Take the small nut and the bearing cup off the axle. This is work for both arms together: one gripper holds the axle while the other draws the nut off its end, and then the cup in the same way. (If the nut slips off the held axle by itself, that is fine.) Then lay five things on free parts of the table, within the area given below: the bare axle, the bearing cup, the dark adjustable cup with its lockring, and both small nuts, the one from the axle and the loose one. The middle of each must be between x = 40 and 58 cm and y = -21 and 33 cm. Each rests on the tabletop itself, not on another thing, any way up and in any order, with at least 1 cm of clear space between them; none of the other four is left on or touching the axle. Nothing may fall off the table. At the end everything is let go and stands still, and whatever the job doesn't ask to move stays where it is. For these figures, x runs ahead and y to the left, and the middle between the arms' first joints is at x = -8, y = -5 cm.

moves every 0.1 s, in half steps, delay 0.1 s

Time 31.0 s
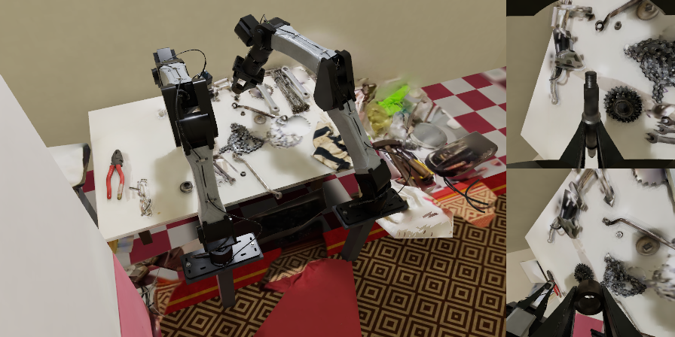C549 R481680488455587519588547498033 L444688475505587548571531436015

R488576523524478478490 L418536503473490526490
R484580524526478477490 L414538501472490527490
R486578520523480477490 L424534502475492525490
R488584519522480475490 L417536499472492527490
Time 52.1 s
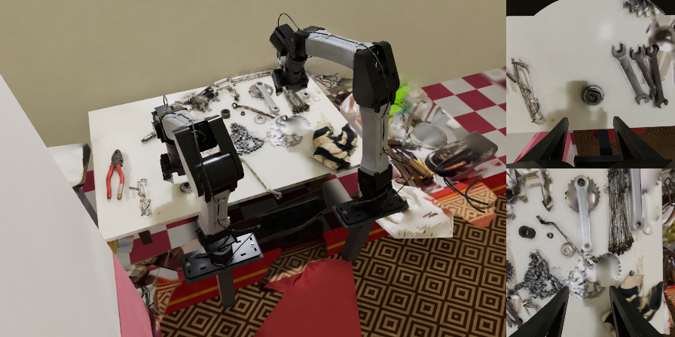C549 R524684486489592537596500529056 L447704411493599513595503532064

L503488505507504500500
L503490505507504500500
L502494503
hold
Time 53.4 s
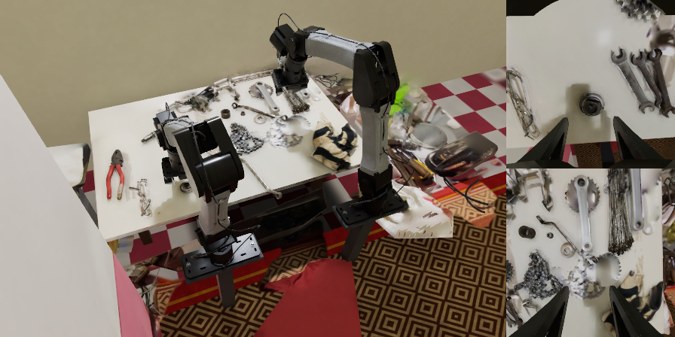C549 R524684486489592537596500529056 L447710413492598519596502530064

L505530501
L504528500
L504522500
L504522500
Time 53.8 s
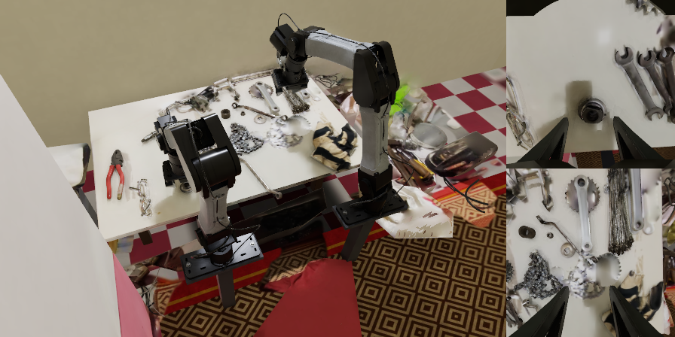C549 R524684486489592537596500529056 L446713413492598518596502530064

L503524501
L504526500
L505522497
L505516497
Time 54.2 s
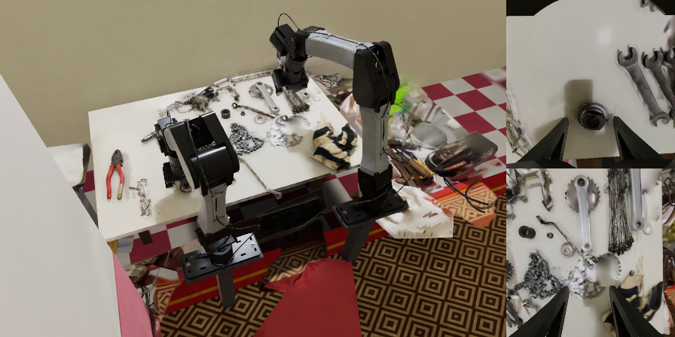C549 R524684486489592537596500529056 L446715414492598518596502530064

L505510497
L503510498
L503510498
L503508498
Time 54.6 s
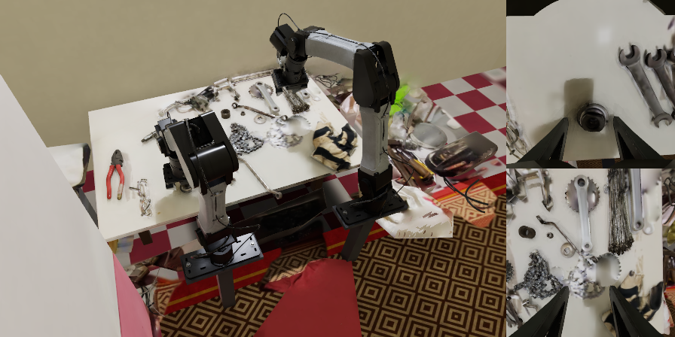C549 R524684486489592537596500529056 L446716414493598518596502530064

L503504501
hold
hold
hold
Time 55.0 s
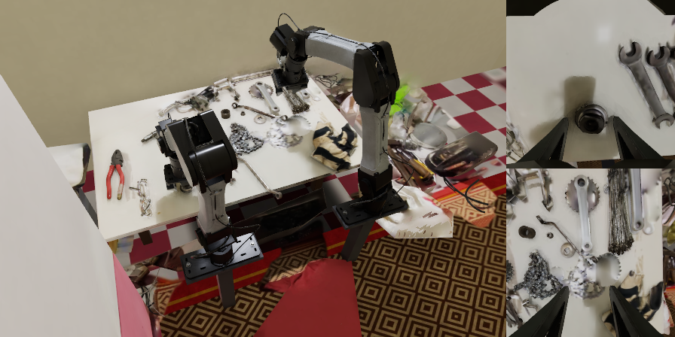C549 R524684486489592537596500529056 L447717413494598516596501529064

hold
L500500500501500502460
L500500500501500502460
L499500498500500500460
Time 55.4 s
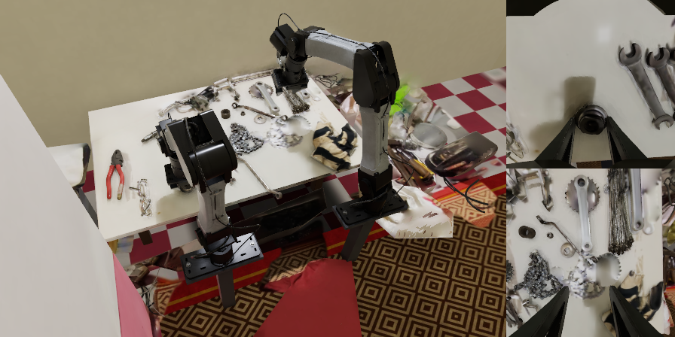C549 R524684486489592537596500529056 L447717414493598517595501530045

L499500498500500500460
L499500498500500500460
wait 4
L499470498
L501442497
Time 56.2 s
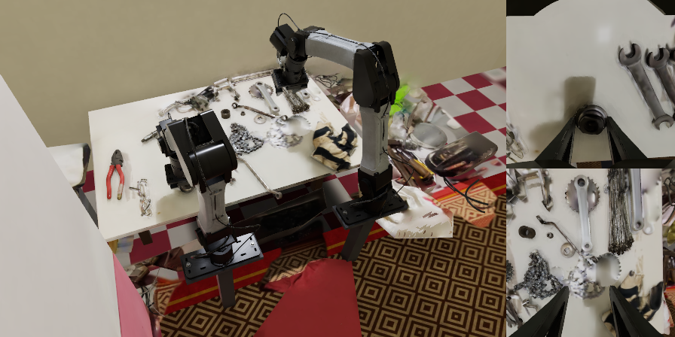C549 R524684486489592537596500529056 L447717413494598516595501530045

L496400516
L485366552511500507490
L479382585518500510490
L485414598517500508490
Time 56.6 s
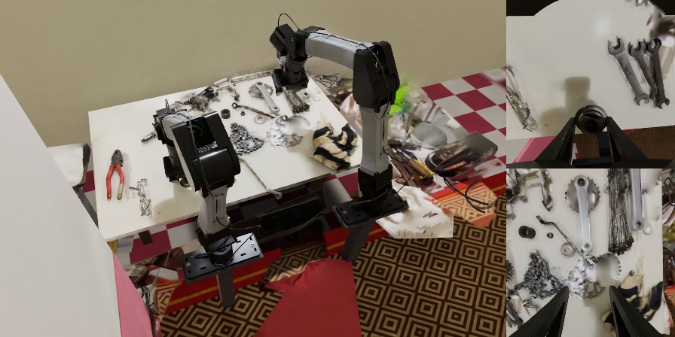C549 R524684486489592537596500529056 L448705413496599512596500529045

L492444594510500505490
L495464592
L494466595507498503490
L493466600507498503490
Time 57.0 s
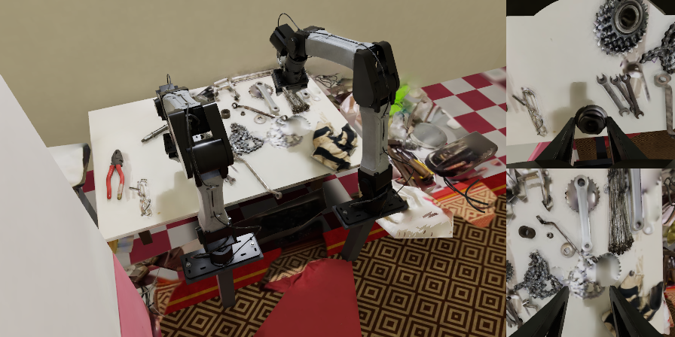C549 R524684486489592537596500529056 L448697427495599516596501527045

L495470599507498503490
L496474601508498505490
L497476598507498503490
L495480599507498503490
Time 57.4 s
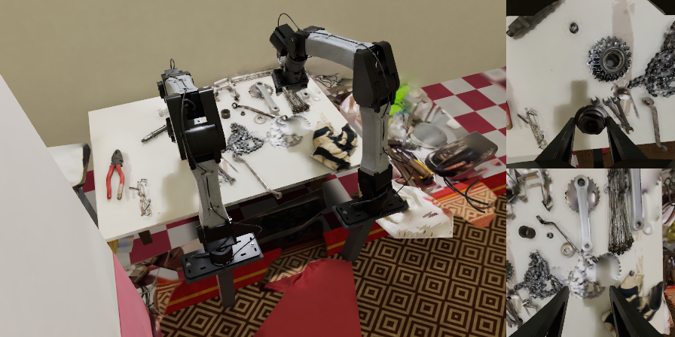C549 R524684486489592537596500529056 L448696442494598518596501527045

L493484600508500502490
L497488598507500503490
L498492597507500503490
L499494599507500503490
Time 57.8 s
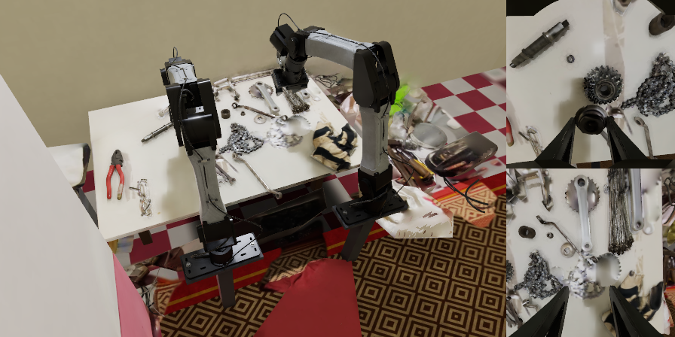C549 R524684486489592537596500529056 L447696457494598519596500526045

L499498599507500503490
L497500598507500503490
L498502597507500503490
L498502597508500502490
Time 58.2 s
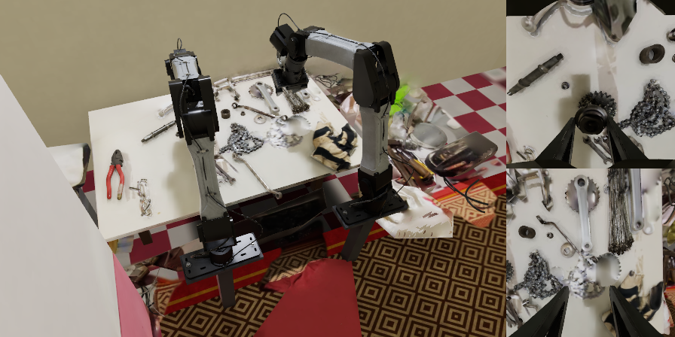C549 R524684486489592537596500529056 L447698472494598520597500526045

L499518587507500503490
L499532575504500502490
L501536556
L500538538498500501490
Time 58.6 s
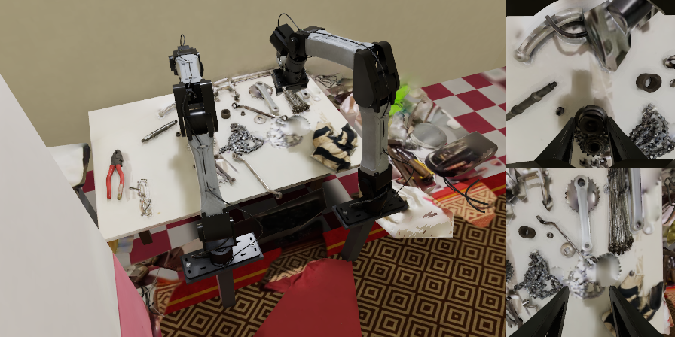C549 R524684486489592537596500529056 L447705486494598521597500525045

L500530523498500501490
L499522517
L499516514501500502490
L499514517
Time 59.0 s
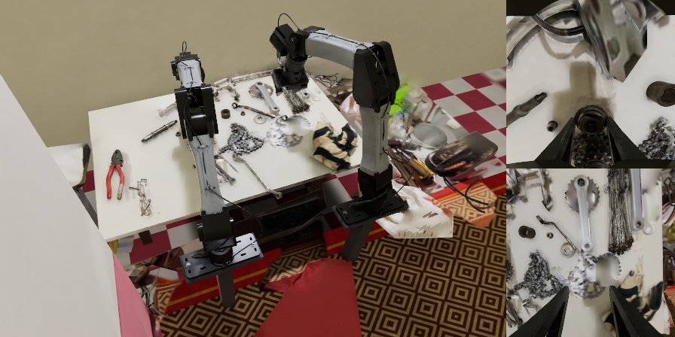C549 R524684486489592537596500529056 L447711487495598519597500525045

L499518514
L500516516
L499512514
L501512509
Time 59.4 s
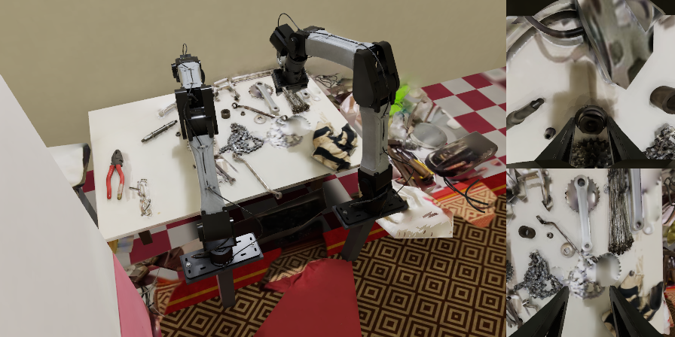C549 R524684486489592537596500529056 L446713488495598519597500525045

L503520505
L502524503
L503524501
L503518501
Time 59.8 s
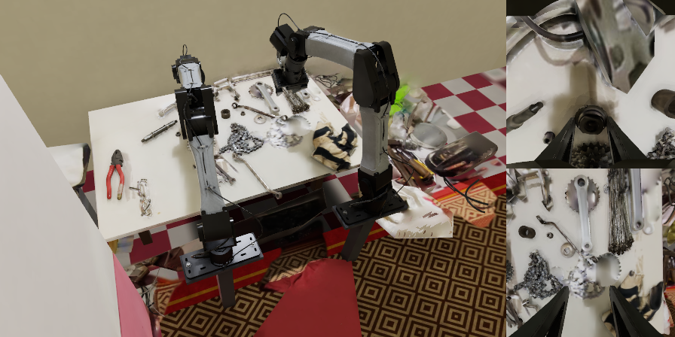C549 R524684486489592537596500529056 L446714489495598520597500525045

L504514502
L502512503
L502512503
L502508503
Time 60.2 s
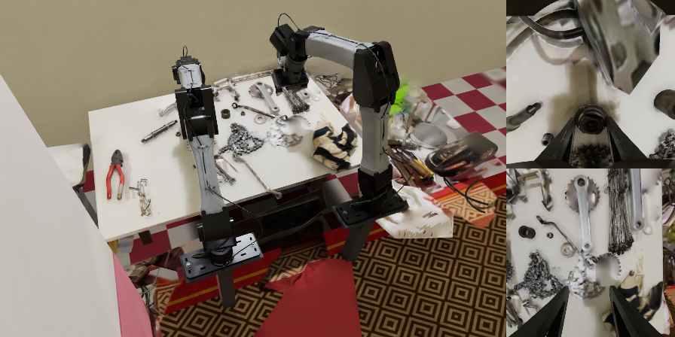C549 R524684486489592537596500529056 L446715489494598519597501525045

L502500503
L500494504
L500494504
L500494504
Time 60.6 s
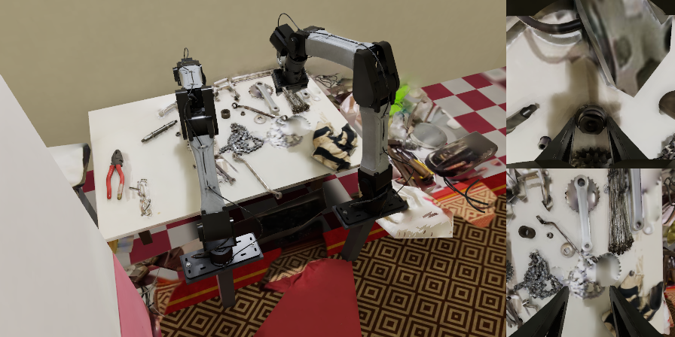C549 R524684486489592537596500529056 L446717489494598518597501525045

L500494504
L500494504
L500494504
L500494504
L500494504
L498496504
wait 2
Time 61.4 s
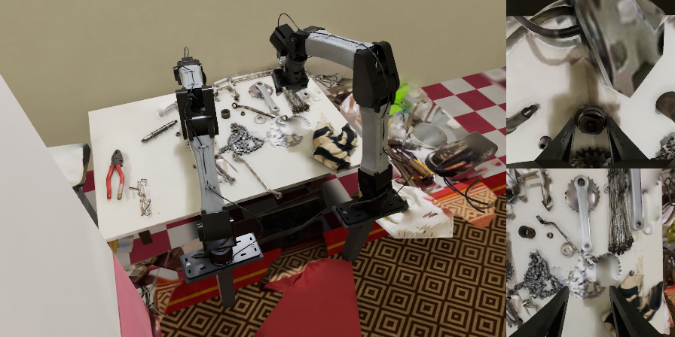C549 R524684486489592537596500529056 L447716489494598519597501525045

hold
hold
hold
hold
hold
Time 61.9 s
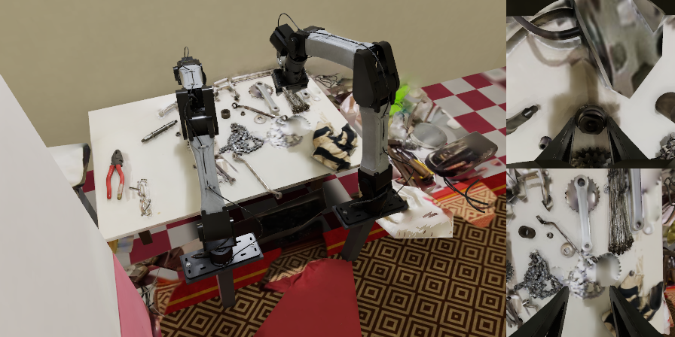C549 R524684486489592537596500529056 L447716489494598519597501525045

L499500498500500500521
L499498498500500500521
L500476496500500500518
L500452493503500501500
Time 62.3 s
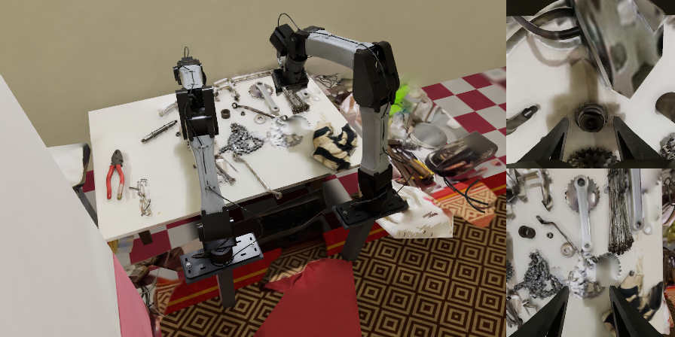C549 R524684486489592537596500529056 L447716489494598519597501525064

L498420485
L495394477508500502500
L483372461512500504500
L475362440512500504500
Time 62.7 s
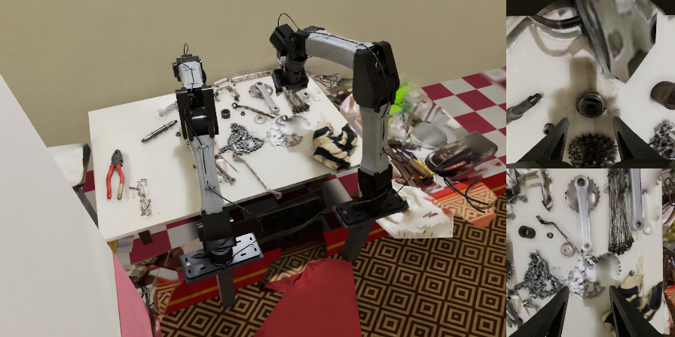C549 R524684486489592537596500529056 L447710486494598517597501525064

L466382413504500502500
L460412400
L466440406495502499500
L474452415495504499500
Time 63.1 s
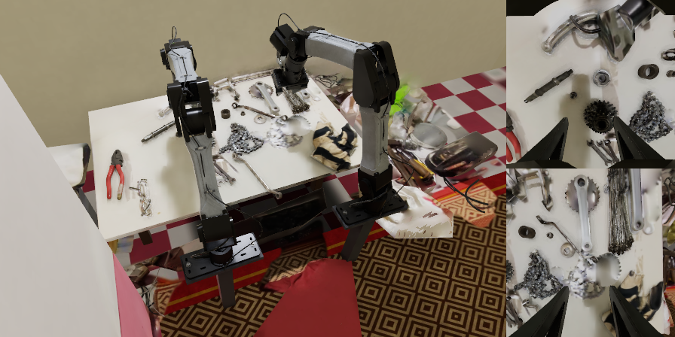C549 R524684486489592537596500529056 L442692476492597521596502528064

L489466443497506499500
L500476465499508498500
L505484478499506498500
L506490480498506497500
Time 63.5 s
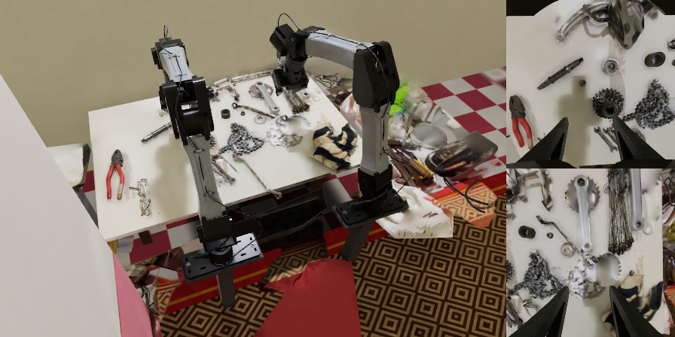C549 R524684486489592537596500529056 L438688469492598520596503527064

L506488480
L506488482
L503488486
L501488490
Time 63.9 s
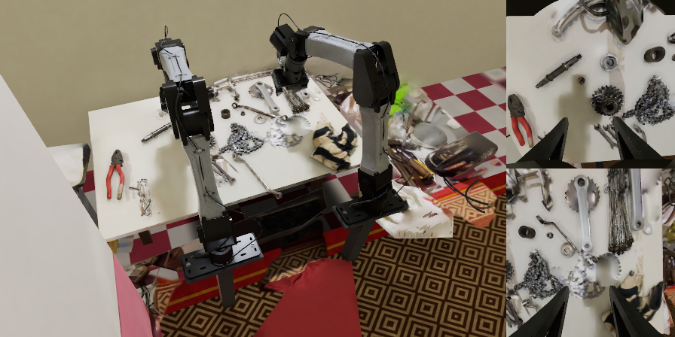C549 R524684486489592537596500529056 L439688468493598519597502525064

L500494493
hold
hold
hold
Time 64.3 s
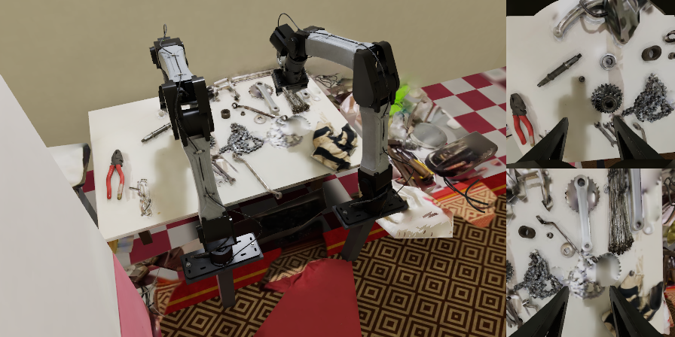C549 R524684486489592537596500529056 L439687467494598519597501525064

hold
hold
hold
hold
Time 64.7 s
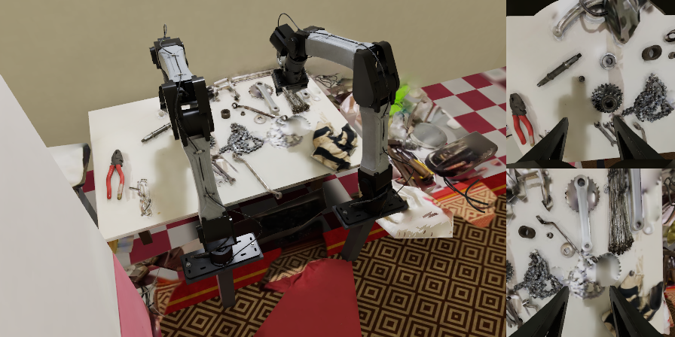C549 R524684486489592537596500529056 L439687467494598519597501525064

hold
hold
hold
hold
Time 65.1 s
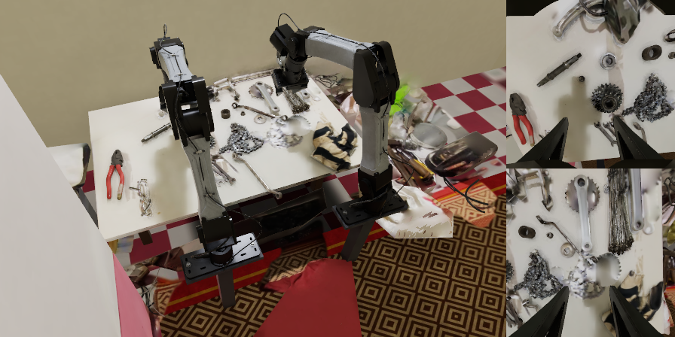C549 R524684486489592537596500529056 L439687467494598519597501525064

hold
hold
hold
hold
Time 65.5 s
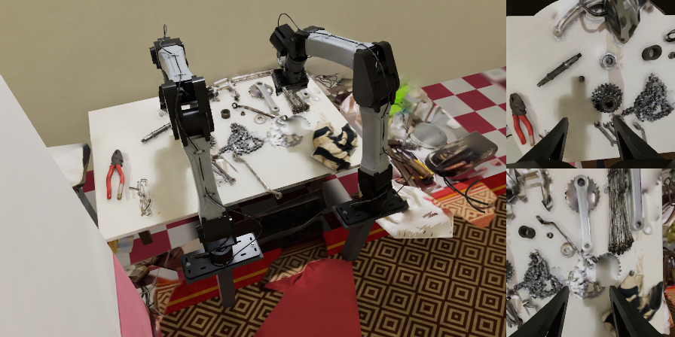C549 R524684486489592537596500529056 L439687467494598519597501525064

done
